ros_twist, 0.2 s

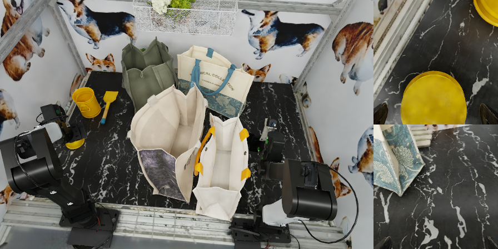R 365 -323 69, 88 0 -47, -6 -99 -11, 94. L 312 471 43, 44 23 -87, 47 -88 0, 93. Camera -166 -35 884, 57 2 -82, 6 -100 2

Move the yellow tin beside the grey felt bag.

right_twist: {linear: {x: 0.000, y: 0.000, z: 0.000}, angular: {x: 0.00, y: 0.00, z: 0.00}}
right_gripper: {position: 0.094}
left_twist: {linear: {x: 0.022, y: -0.001, z: 0.200}, angular: {x: 0.18, y: -0.41, z: -0.16}}
left_gripper: {position: 0.094}
